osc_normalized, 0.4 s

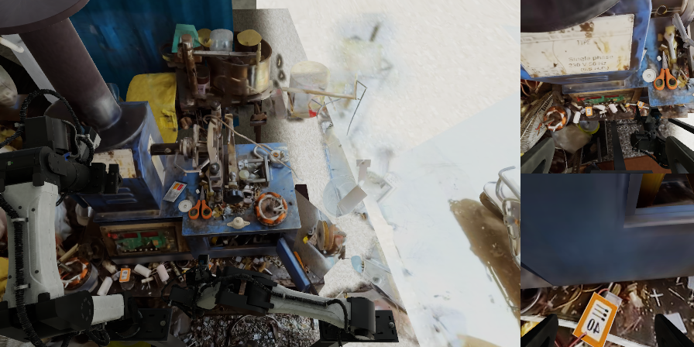R 225 157 -225, 83 1 -55, 0 -100 -3, 80. L 268 353 303, 47 -1 -88, 0 -100 1, 94. Camera -142 -29 933, 57 -1 -82, 0 -100 2

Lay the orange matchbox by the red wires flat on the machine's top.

[0.002, 0.016, -0.002, 0.013, -0.002, -0.008, -0.72, 0.000, 0.000, 0.000, 0.000, 0.000, 0.000, -1.00]
